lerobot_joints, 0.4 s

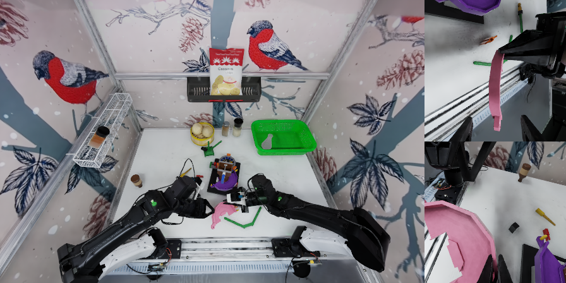R joints 46 69 30 8 -35 -34, 157 3 148, 6 91 -42, 97 4 23, 6. L joints -51 49 51 -54 20 -48, 102 89 201, 9 -66 -75, -21 -75 63, 50. Camera -127 74 901, 65 -1 -76, -1 -100 1
{"right_j1.pos": 46.4, "right_j2.pos": 68.7, "right_j3.pos": 29.7, "right_j4.pos": 7.9, "right_j5.pos": -35.3, "right_j6.pos": -34.0, "right_grip.pos": 6, "left_j1.pos": -50.8, "left_j2.pos": 49.0, "left_j3.pos": 50.9, "left_j4.pos": -54.4, "left_j5.pos": 20.1, "left_j6.pos": -47.6, "left_grip.pos": 54}

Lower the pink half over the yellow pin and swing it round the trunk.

{"right_j1.pos": 46.4, "right_j2.pos": 68.6, "right_j3.pos": 29.6, "right_j4.pos": 7.5, "right_j5.pos": -35.1, "right_j6.pos": -33.8, "right_grip.pos": 0, "left_j1.pos": -54.0, "left_j2.pos": 51.6, "left_j3.pos": 46.2, "left_j4.pos": -46.1, "left_j5.pos": 18.7, "left_j6.pos": -50.7, "left_grip.pos": 55}
